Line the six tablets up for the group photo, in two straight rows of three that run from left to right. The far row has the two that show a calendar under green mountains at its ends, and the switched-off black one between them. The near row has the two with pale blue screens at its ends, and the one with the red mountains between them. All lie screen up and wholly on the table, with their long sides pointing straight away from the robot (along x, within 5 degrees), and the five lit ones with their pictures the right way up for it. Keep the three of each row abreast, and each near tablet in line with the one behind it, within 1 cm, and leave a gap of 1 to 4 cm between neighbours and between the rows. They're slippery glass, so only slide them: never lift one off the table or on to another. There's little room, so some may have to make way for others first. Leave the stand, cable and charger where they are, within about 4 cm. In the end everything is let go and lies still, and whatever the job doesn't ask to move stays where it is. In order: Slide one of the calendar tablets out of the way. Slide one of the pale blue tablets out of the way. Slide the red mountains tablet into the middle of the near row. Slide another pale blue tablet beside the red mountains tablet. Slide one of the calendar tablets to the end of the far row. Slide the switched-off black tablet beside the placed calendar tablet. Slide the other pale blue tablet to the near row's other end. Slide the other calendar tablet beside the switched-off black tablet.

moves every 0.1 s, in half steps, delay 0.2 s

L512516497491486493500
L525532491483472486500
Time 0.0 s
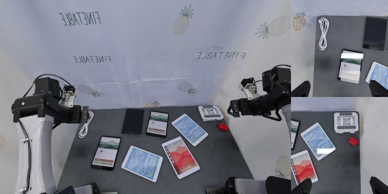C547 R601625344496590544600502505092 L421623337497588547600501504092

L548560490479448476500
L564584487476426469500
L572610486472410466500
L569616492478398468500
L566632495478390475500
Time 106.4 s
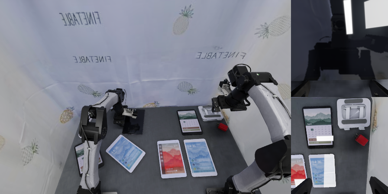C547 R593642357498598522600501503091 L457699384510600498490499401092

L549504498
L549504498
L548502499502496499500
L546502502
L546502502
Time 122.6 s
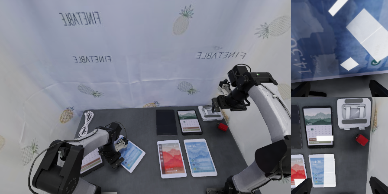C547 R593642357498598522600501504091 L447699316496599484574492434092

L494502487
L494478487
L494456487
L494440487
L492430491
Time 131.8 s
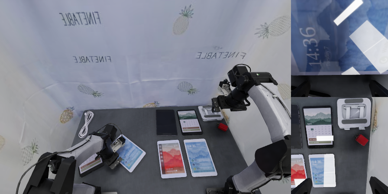C547 R593642357498598522600501504091 L445699317500600498578499437092

L501500506
L501500506
L502500506
L502500504
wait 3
L502500506
L506500508502498499500
L507500517502504499500
L510500524500510500500
L513498534500518500500
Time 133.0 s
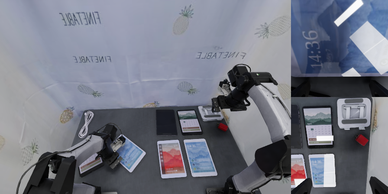C547 R593642357498598522600501504091 L446699318500600499578499437092

L515498539502526499500
L518498542502530499500
L520500541502532499500
L523500542502532499500
L522502541500532500500
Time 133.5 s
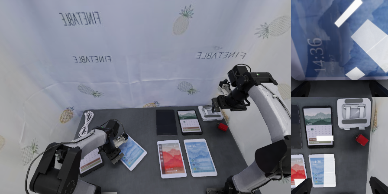C547 R593642357498598522600501504091 L448699325500600499571499430092

L524502540500534500500
L526502539500534500500
L529502536500536500500
L530502535498536501500
L533502536498538501500
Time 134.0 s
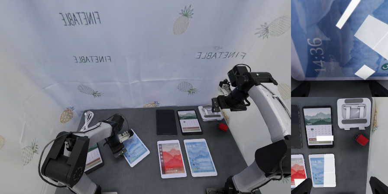C547 R593642357498598522600501504091 L452699333500600499559499420092

L534502533496538500500
L531502526496536500500
L527502517494534501500
L521504504492530501500
L518506496490526502500
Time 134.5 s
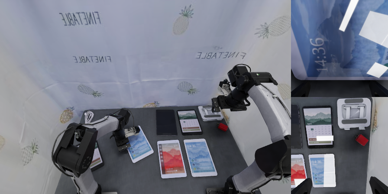C547 R593642357498598522600501504091 L460699344501600502540502408092

L511506491490520502500
L508506488490516502500
L504506483490510502500
L501506482490508502500
L500506480490506502500
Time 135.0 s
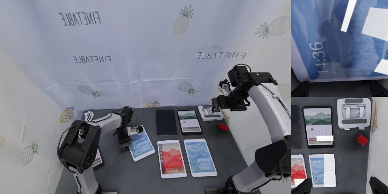C547 R593642357498598522600501504091 L463699347501600503530502404092

L498506481490506502500
L498506481490506502500
L498506481490506502500
L498506481490504502500
L498506481490504502500
L498506481490504502500
L499506483490504502500
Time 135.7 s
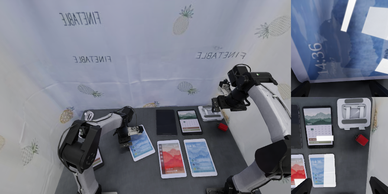C547 R593642357498598522600501504091 L463699347500600502528502404092

L499506483490504502500
L498506481492504501500
L498508481492504501500
L498508481492504501500
L488498477492502501500
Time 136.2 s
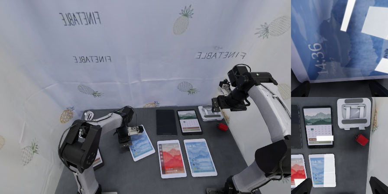C547 R593642357498598522600501504091 L463699348500600502528502404092

L477490473492502501500
L474466476494502501500
L475444478496502500500
L488436492496482500489
L505438511494462501489
L525460537494426501494
L537486549487398501500
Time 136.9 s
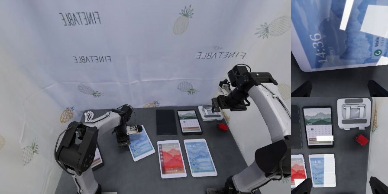C547 R593642357498598522600501504091 L462693347500600501529501404085

L540510552484376503500
L545516553484368503500
L545508554488362503500
L545502559490358502500
L539512555490362502500
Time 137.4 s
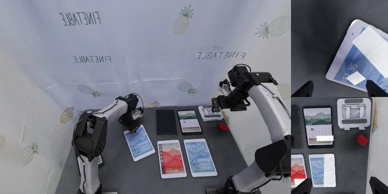C547 R593642357498598522600501504091 L470690363500600501579501438082

L535524546488370503500
L523530523486398504500
L513530505486424504500
L506524484490452502500
L505520476496472500500
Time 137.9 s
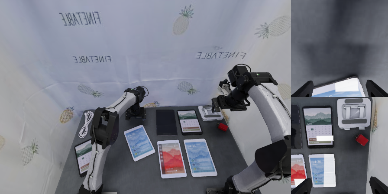C547 R593642357498598522600501504091 L479692377500600502600499507082

L503524472497484499500
L504524474499492498500
L509506490505494496500
L510494498508496494500
L509496496507498495500
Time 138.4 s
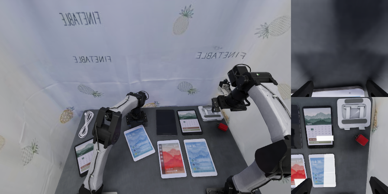C547 R593642357498598522600501504091 L479699372498600496598503521082

L508498494505498496500
L508498492
L507500491
L506500489
L505500487
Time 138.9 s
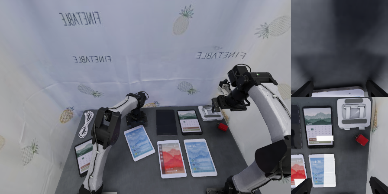C547 R593642357498598522600501504091 L479699372499600499598502522082

L504498485
L503498486
L503498486
L503498486
L503498486
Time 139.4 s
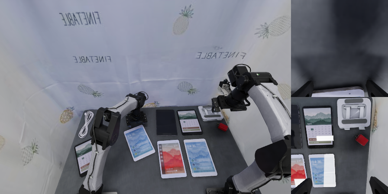C547 R593642357498598522600501504091 L479700372499600500598501522082

L504498485
L503498486
L503498488
L502498490
L503498492
